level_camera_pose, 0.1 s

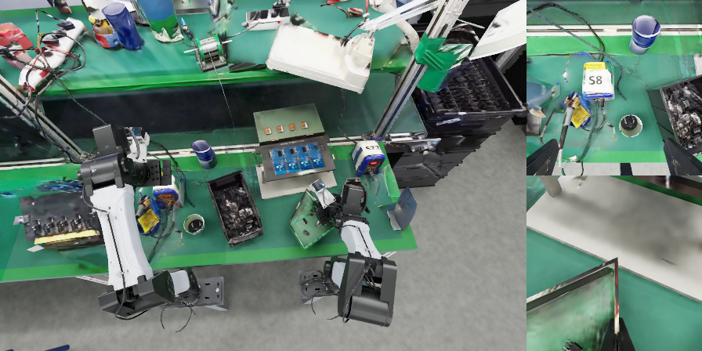R 169 931 384, -39 71 59, 82 -2 57, 3. L -325 673 367, -4 89 46, 100 1 7, 95. Camera 980, -2 88 47, 100 2 0
R542733346461571559582498557003 L419668342496589546600501507095

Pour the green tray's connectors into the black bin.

R535719346458573554573492568000
